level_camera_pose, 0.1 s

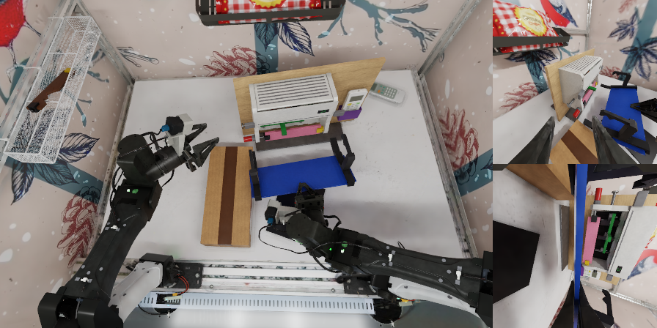R 100 713 233, -10 36 93, -9 -93 36, 4. L -142 581 334, 78 14 62, 62 -1 -78, 51. Camera 853, -7 92 39, 100 8 0
R525678308490536593491407536004 L465645333578514562562499422051

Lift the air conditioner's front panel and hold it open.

R524680313489534594495406533000 L464651333577517561562499422052
